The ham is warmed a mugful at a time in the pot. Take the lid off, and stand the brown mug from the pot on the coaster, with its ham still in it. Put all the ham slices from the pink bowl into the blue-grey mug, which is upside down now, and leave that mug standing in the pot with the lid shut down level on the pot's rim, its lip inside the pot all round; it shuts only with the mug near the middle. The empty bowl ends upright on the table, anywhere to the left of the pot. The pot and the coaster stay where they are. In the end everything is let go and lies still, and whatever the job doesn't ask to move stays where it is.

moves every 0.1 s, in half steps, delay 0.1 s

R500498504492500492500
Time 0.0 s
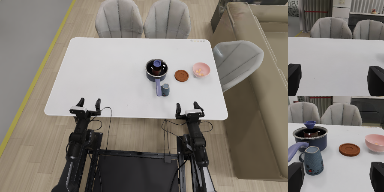C562 R557697343492512599600500508081 L420694351512508599599497488081

R500494508483498485500
R499488514473496477500
R497466518473494473500
R493454524475490471500
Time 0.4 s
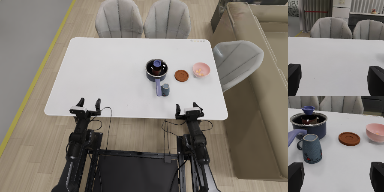C562 R557701344492529595599493510081 L420694351512508599599497488081

R491454528473488471500
R488460535473484471500
R486462537473482471500
R484466543473478473500
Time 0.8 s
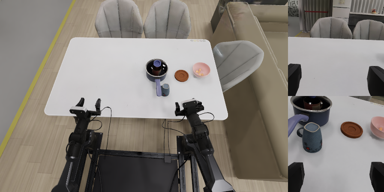C562 R555698348491549587596481520081 L420694351512508599599497488081

R482470545473474477500
R476472549473472481500
R472474551473470483500
R473480553475468487500
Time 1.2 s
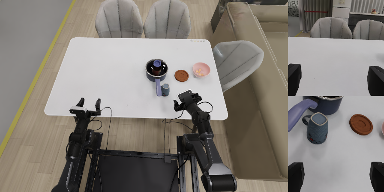C562 R552698355487566574589475539081 L420694351512508599599497488081

R471484555475466489500
R467488556476462493500
R465490558476462495500
R465492558478460499500
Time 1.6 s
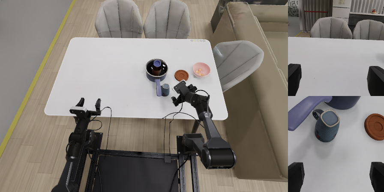C562 R548701364479579557577478559081 L420694351512508599599497488081

R463496558480458501500
R461500556482458505500
R461500554482456509500
R468488534490468508500
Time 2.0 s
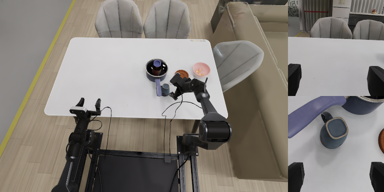C562 R545705373471586542564485575081 L420694351512508599599497488081

R469486526493472512500
R469484522495474512500
R467482522493472514500
R469476516495476514500
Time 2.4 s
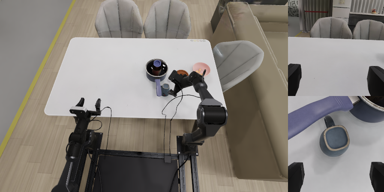C562 R543711380463588531552492585081 L420694351512508599599497488081

R470472509497478514500
R472468505499482514500
R472464501499482514500
R474462501501484516500
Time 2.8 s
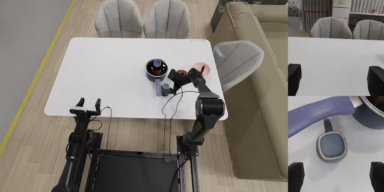C562 R541714384460588526546495589081 L420694351512508599599497488081

R474460501501484516500
R472460501499484516500
R474456497501486514500
R476452491501488514500
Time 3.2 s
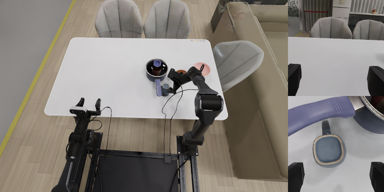C562 R541716386457588522542497591081 L420694351512508599599497488081

R477448487503490514500
R477446487503492514500
R477446487501492514500
R477448487501492512500
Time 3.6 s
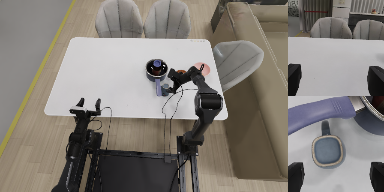C562 R540716386456587522541498591081 L420694351512508599599497488081

R479454487500494510500
R485468485500494508500
R489484487498496506500
R494494492
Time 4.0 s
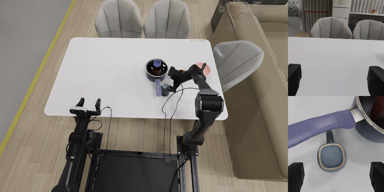C562 R538710385452585522539498592081 L420694351512508599599497488081

R498500496
hold
hold
hold
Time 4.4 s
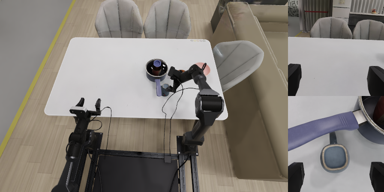C562 R538710385451585521538499592081 L420694351512508599599497488081

R498502500500502502500
R498504500502502506500
R494514500504506510500
R492524500507508514500
R490536504507508512500
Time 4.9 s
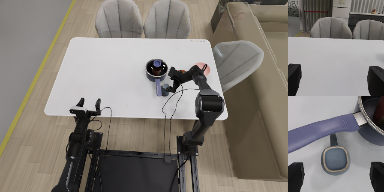C562 R537711385447582523540500592081 L420694351512508599599497488081

R488542509506506510500
R486550509504504506500
R484558509
R484554505
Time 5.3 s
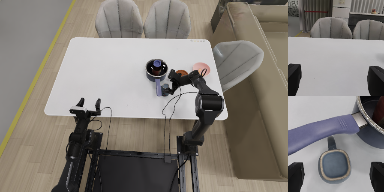C562 R536717386445578529544498590081 L420694351512508599599497488081

R484546503
R486534497
R490524494
R492516492496498500486 L504496502500502496500
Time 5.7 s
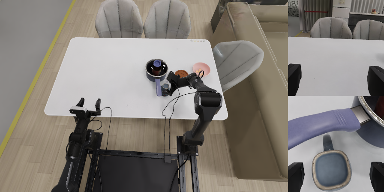C562 R534722388445578530544497590081 L420694351512508599599497488081

R492514490496498500486 L506494504500502492500
R492512490496498500492 L510488506499506486500
R494512490 L516482507499506482500
R494512490 L519476511499508478500
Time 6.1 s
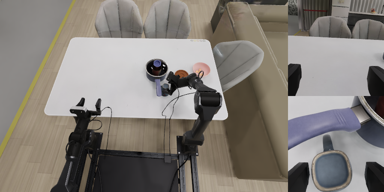C562 R534722388445578530545498589067 L421694351514509599599494487081

R494510492 L521470511501508476500
R496506494498498500460 L521462513503508474500
R498502498498498500460 L523456513505508474500
R500500500500500500460 L523452513505508474500
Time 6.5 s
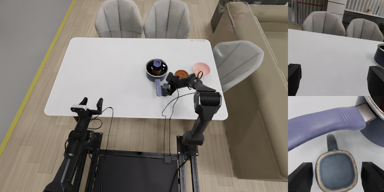C562 R533723387444578528544499590057 L425695353519511597597483483081

R500502500500500500460 L523446513507508474500
R524482497498500498460 L521446513505508474500
R548464494 L521448513505506476500
R552458491 L517452513505506480500
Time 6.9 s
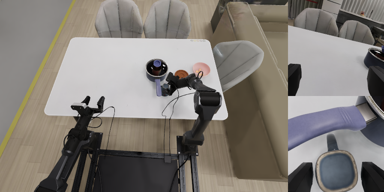C562 R535723386445579526543500590057 L428692354525511596594472479081

R562448497498512496490 L519454513505506480500
R566442501494524492490 L521452515505506478500
R558452505490536490490 L523450515505508474500
R547466510487542487490 L525448517505508474500
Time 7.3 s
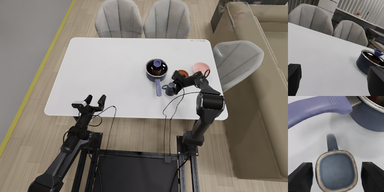C562 R545717385450582528552502586057 L431691355529510595590463477081

R537474514491546486490 L525450517503508474500
R537476520495548486490 L525450517503508474500
R535472526501550486490 L525450517503508474500
R538470530503550488490 L527452517503508474500
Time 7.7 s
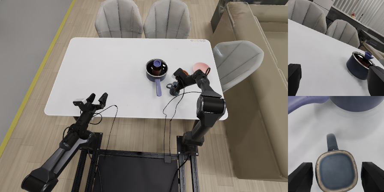C562 R550716384463588530571506570057 L435689357534510594584452475081

R538466534509552488490 L527452519503508474500
R538462540513552489490 L529452519503508474500
R536456544520552491490 L529454519503508474500
R534452546524552493490 L531454517503510476500
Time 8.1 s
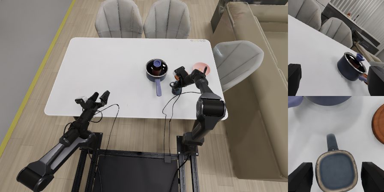C562 R553714386476590536587504548057 L438687359538509592576441474081

R531446551530550497490 L533454516503510476500
R529444551534550498490 L535454516503512476500
R523440553538546502490 L535454516503512476500
R517434557542544504490 L537454516503512478500
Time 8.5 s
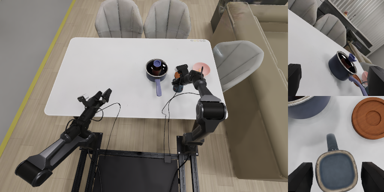C562 R555711390487588547597501524057 L443686360543509590568431474081

R509428560546540508490 L537454514503512478500
R503422562549538512490 L535456516503510478500
R495418560551532516490 L535456516501508476500
R487414561555528519490 L537456514501510476500
